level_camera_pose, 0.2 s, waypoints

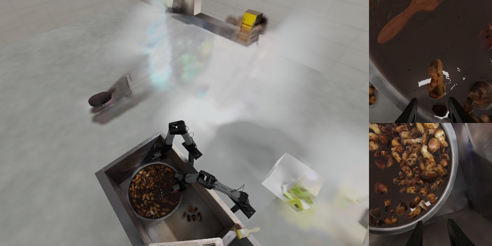R -231 1519 707, -37 91 -18, -44 0 90, 34. L -55 1684 466, -30 93 -19, -48 2 88, 42. Camera 1447, 0 80 60, 100 0 0
R442880427463591482456500590034 L486921367470593481452502588042

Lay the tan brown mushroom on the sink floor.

R442880427463591482456500590033 L485924367470594481452502588043
